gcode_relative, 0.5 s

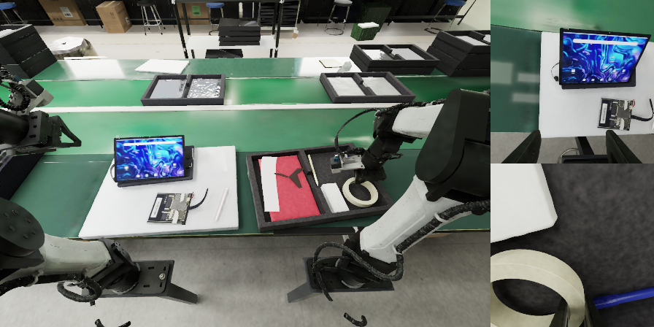R 270 -399 46, 1 -2 -100, 99 -14 2, 15. L 236 400 265, 44 -10 -89, 8 -99 15, 59. Camera -85 -16 588, 62 -1 -78, -2 -100 0

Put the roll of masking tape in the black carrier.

T1 G91 G1 X0.2 Y0.3 Z-0.4 A0.0 B0.1 C0.2 S0.0
T2 G91 G1 X0.0 Y0.0 Z0.0 A0.0 B0.0 C0.0 S59.8
